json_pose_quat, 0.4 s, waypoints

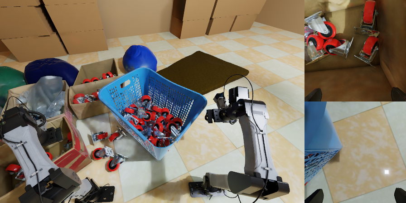R 279 -350 297, 46 2 -89, 1 -100 -2, 92. L 179 491 266, 17 22 -96, 50 -86 -10, 91. Camera -90 13 833, 68 -4 -73, -4 -100 1
{"right": {"position": [0.279, -0.350, 0.297], "rotation": [0.010, -0.971, -0.002, -0.239], "gripper": 0.092}, "left": {"position": [0.179, 0.491, 0.266], "rotation": [0.083, -0.957, -0.253, -0.113], "gripper": 0.091}}

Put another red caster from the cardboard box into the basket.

{"right": {"position": [0.279, -0.351, 0.298], "rotation": [0.010, -0.971, -0.003, -0.239]}, "left": {"position": [0.162, 0.526, 0.180], "rotation": [0.089, -0.983, -0.156, 0.038], "gripper": 0.092}}
